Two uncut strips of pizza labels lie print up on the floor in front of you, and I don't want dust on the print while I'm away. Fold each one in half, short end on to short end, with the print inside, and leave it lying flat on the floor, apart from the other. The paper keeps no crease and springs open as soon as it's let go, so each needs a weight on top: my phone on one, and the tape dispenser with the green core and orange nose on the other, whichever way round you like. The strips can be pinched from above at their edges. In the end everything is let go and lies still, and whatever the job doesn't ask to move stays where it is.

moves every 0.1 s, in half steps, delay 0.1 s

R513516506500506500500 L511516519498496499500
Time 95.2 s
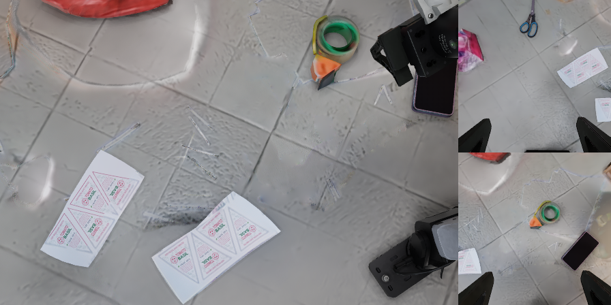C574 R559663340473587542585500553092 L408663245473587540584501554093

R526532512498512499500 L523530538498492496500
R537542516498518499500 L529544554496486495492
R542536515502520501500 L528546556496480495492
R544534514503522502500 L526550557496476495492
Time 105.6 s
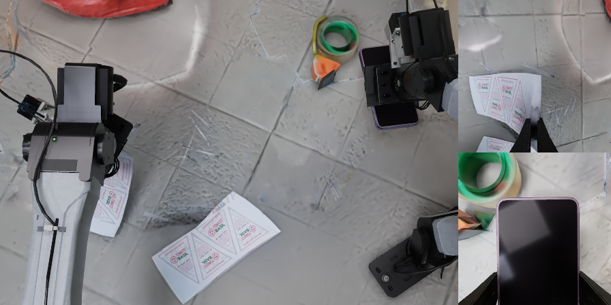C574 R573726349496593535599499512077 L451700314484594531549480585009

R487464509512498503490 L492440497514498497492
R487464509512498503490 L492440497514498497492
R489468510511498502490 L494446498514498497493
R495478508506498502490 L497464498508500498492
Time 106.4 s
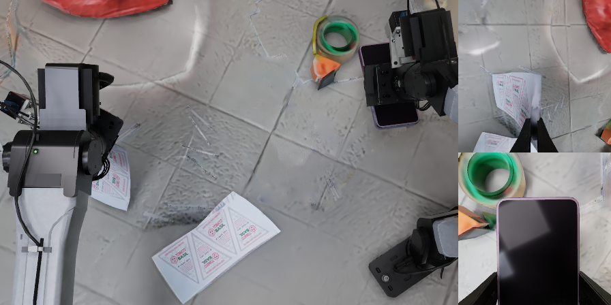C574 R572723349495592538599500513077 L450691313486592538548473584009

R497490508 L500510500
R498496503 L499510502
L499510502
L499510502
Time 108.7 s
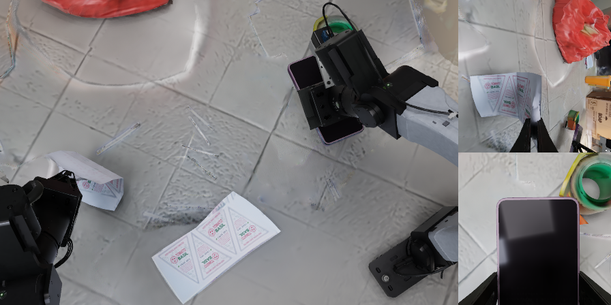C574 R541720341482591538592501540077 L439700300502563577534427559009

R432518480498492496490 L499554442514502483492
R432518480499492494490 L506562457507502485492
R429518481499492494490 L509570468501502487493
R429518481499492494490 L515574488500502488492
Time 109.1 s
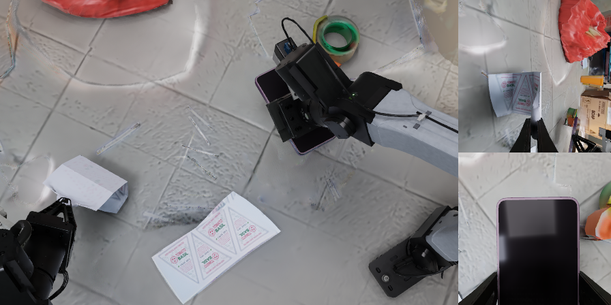C574 R527720336478591536587501549077 L436710292505558582528421554009

R431518482499492494490 L519588500496500488492
R431520482499492494490 L526596507493500488493
R431522482499490494490 L532592513493500488492
R431522482500490493490 L535586520494500491492
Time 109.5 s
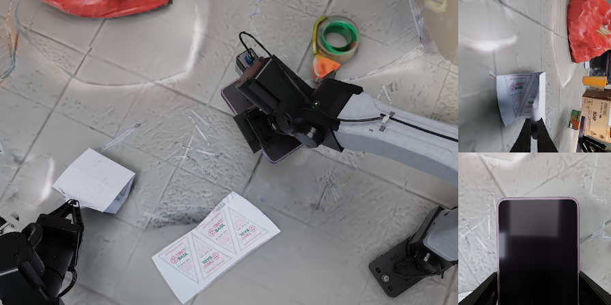C574 R513719332474590534582501557077 L437722295507556582526419553009

R431522482500488493490 L532584520494498491492
R429522481500488493490 L526572512494498494492
R432524480498488492490 L518558505496498495493
R433526479498488492490 L512530500
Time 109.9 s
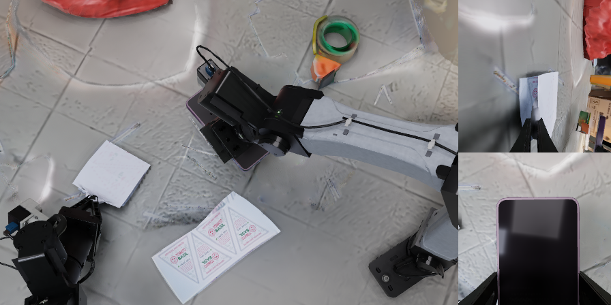C574 R499719328470590532575502566077 L441735299509558581524420555009

R433528479498488492490 L510514495
R431528477499486490490 L510504495
R431530477499486490490 L510502495
R431530477499484490490 L510502495
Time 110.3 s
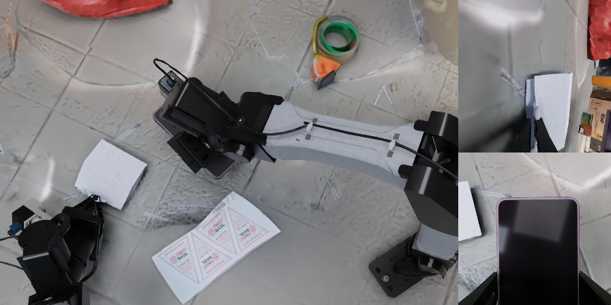C574 R485719324468590529569502572077 L441738299509558581523420555009

R431530477499484490490 L510504495
R430530476498482492490 L509504494
R428532475500482493490 L504504493
R429534474498480492490 L503502495
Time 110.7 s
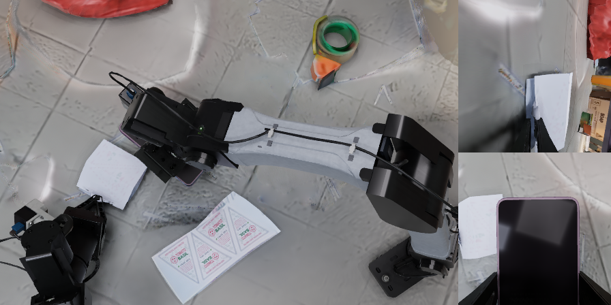C574 R472719320465590527562501578077 L442738299509558581523420555009

R427536473498480492490
R427536473498480492490
R427536473498480492490
R437550476498482492490
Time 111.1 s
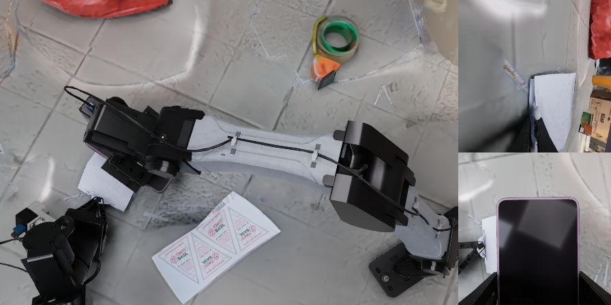C574 R458719315463590523554501584077 L442738298509559580522420556009

R445564479498484492490
R473584487498488489490
R493592493498494489490
R504586498498496489490
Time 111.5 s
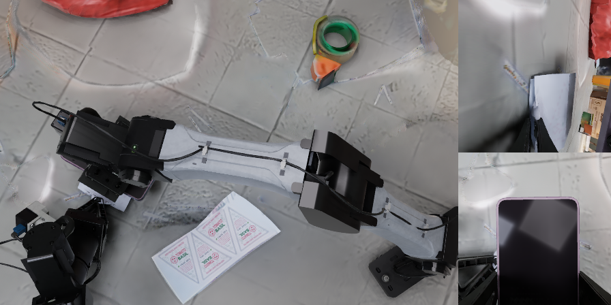C574 R449723313461590521548501588077 L442738298509559580522420556009

R513582499498498489490
R522592495495498485490
R527596496495500482490
R527592496495500482490
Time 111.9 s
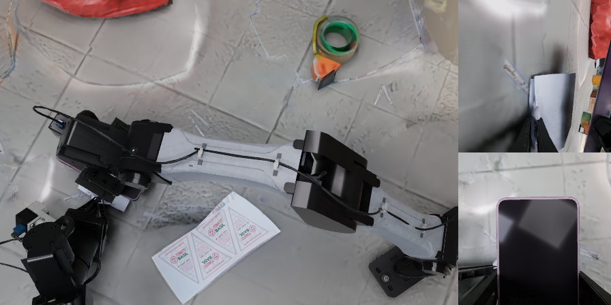C574 R446726313458588521547501588077 L442738298509559580522420556009

R525588495496500483490
R527580496496500483490
R527580496496500483490 L498494499500500500514
R525582497496500483490 L498492496500500500509
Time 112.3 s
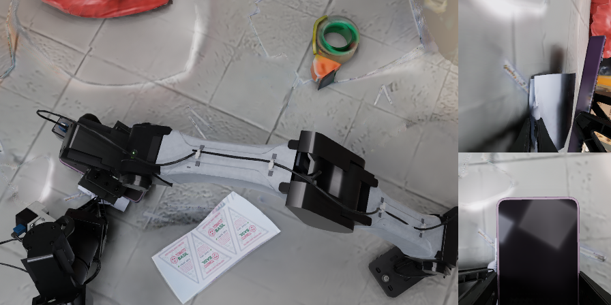C574 R447729313458589521547501588077 L442738298509559580522420556010

R525582497496500483490 L499490494502500501505
R527580496496500483490 L499494494
R527574496496500483490 L498496496
R527570496496500483490 L497494501
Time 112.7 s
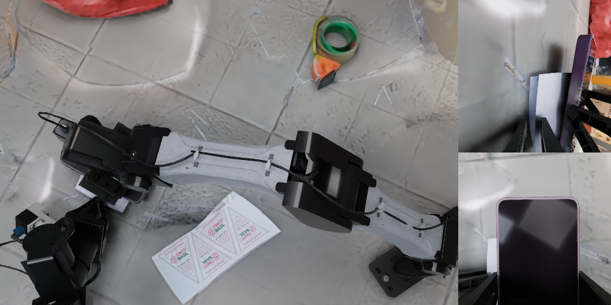C574 R446731313459589521547501588077 L442738298510558581522420555017

R527568496496500483490 L497494501
R527568496496500483490 L497494501
R527566496495500485490 L498494499
R524558496497500486490 L498496499
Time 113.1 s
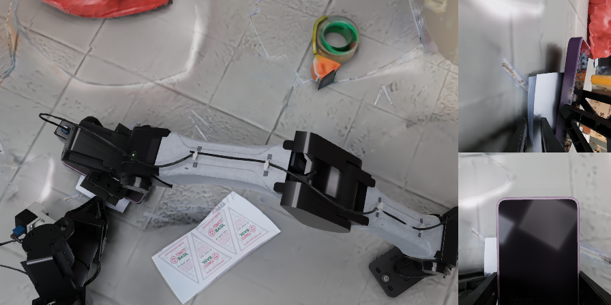C574 R447734313460590520547501588077 L442737298509558581523419555017

R515536498498500492490
R504510500
R504508500
R504508500
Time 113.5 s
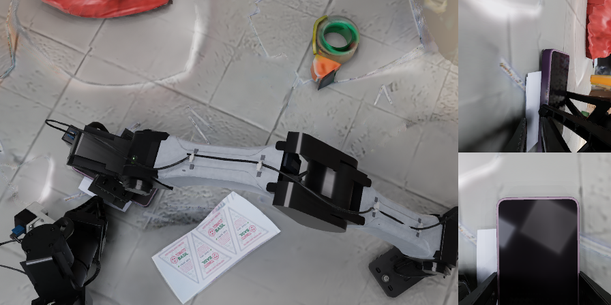C574 R449739312464591519547500588077 L442737298509558581523419555017

R504508500
R504508500
R504508500
R504506500
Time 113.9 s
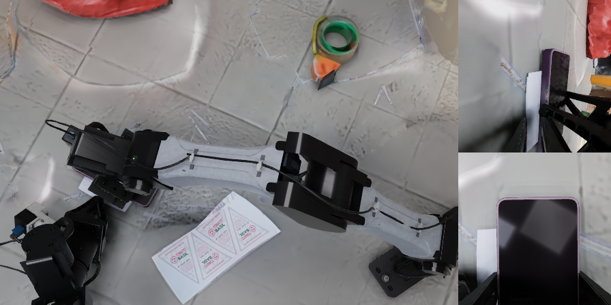C574 R449739312464591519547500588077 L442737298509558581522420555017

R504506500
R504506500
R504506500
R504506500
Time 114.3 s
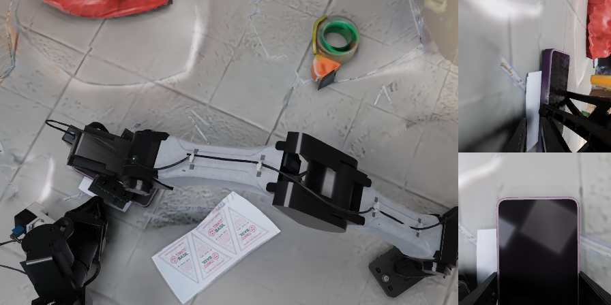C574 R449739312464591519547500588077 L442737298509558581522420555017

R504506500
R504506500
R504506500
R504506500
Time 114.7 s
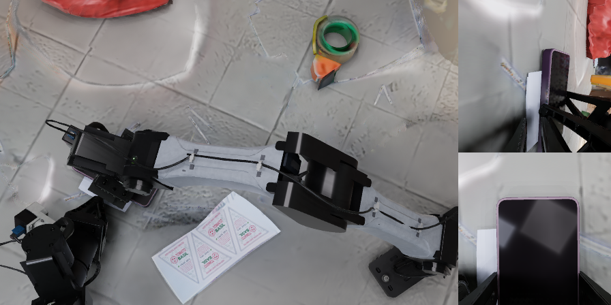C574 R449739312464591519547500588077 L442737298509558581523420555017

R504506500
R503506499
R504506498
R503506499
R504506500
R504506500
R504506500
R504506500
R501504498499500497514 L499494494
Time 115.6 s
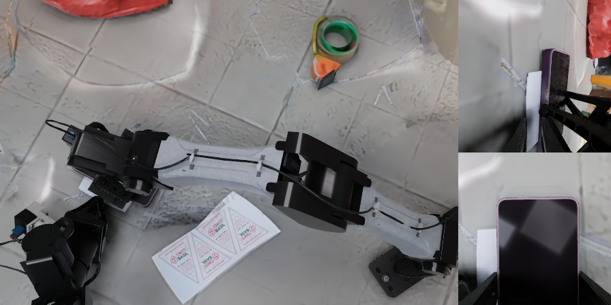C574 R449739312464591519547500588077 L442737298509558581523420555017

R498502499499500497511 L499488487
R496496502500500500514 L499472480
R491492499498498499505 L496460476
R485460498498500499500 L493446481496502502500
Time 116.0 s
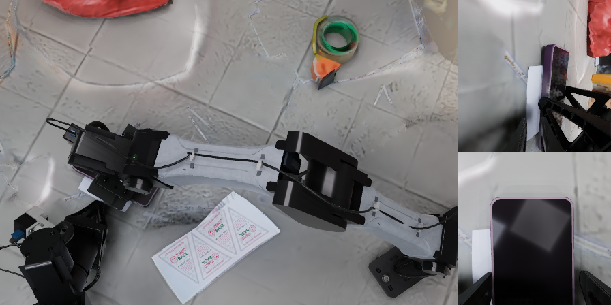C574 R450739313465591521548498588090 L443735295509559580523420556017

R478428498 L493440488490506505500
R482408505497510505500 L504428500486512510500
R484390514496518510500 L513410518491516513500
R509406527495524511495 L527422524493516515505
